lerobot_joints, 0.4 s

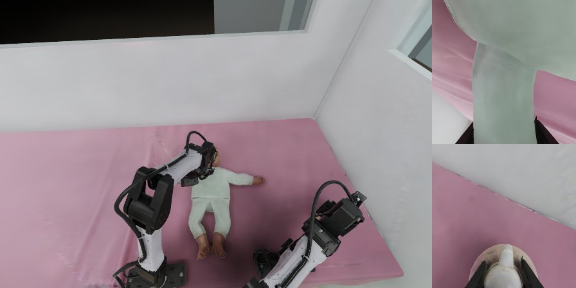R joints -59 28 19 -22 1 0, 127 -442 154, 44 -74 -51, -86 -51 1, 32. L joints -30 112 82 -63 -33 47, 350 141 95, 24 50 -83, -93 -13 -35, 54. Camera -87 13 828, 64 -4 -76, -9 -100 -2
{"right_j1.pos": -58.8, "right_j2.pos": 28.2, "right_j3.pos": 19.1, "right_j4.pos": -21.8, "right_j5.pos": 0.9, "right_j6.pos": 0.1, "right_grip.pos": 35, "left_j1.pos": -29.6, "left_j2.pos": 111.7, "left_j3.pos": 81.8, "left_j4.pos": -63.4, "left_j5.pos": -33.5, "left_j6.pos": 46.8, "left_grip.pos": 59}

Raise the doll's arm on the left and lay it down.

{"right_j1.pos": -58.5, "right_j2.pos": 28.3, "right_j3.pos": 19.1, "right_j4.pos": -21.8, "right_j5.pos": 0.9, "right_j6.pos": 0.0, "right_grip.pos": 0, "left_j1.pos": -29.7, "left_j2.pos": 112.8, "left_j3.pos": 84.0, "left_j4.pos": -64.6, "left_j5.pos": -35.0, "left_j6.pos": 47.1, "left_grip.pos": 14}
